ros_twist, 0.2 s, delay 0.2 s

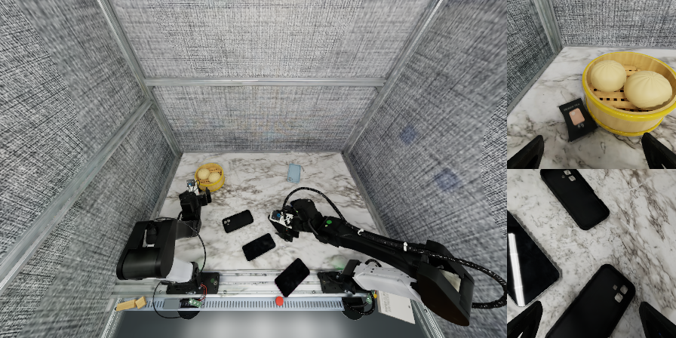R 216 -56 84, 34 58 -74, 94 -27 22, 94. L 381 352 91, 91 21 -36, 21 -98 -5, 94. Camera -60 64 795, 64 0 -77, -1 -100 0

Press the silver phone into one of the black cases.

right_twist: {linear: {x: -0.112, y: 0.148, z: -0.030}, angular: {x: -0.44, y: 0.15, z: 0.97}}
right_gripper: {position: 0.094}
left_twist: {linear: {x: 0.000, y: 0.000, z: 0.000}, angular: {x: 0.00, y: 0.00, z: 0.00}}
left_gripper: {position: 0.094}
